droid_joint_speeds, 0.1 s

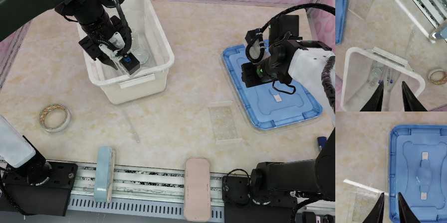R joints 2 80 52 -38 -7 -16, 314 -272 106, 39 13 -91, 33 -94 0, 26. L joints -36 98 102 -86 10 98, 250 83 231, 0 -22 -98, -70 70 -15, 34. Camera -100 -60 700, 43 3 -90, 8 -100 0

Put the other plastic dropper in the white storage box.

[0.00, 0.00, 0.00, 0.00, 0.00, 0.00, 0.73, -0.46, -0.20, -0.25, 0.05, -0.22, -0.25, 0.64]
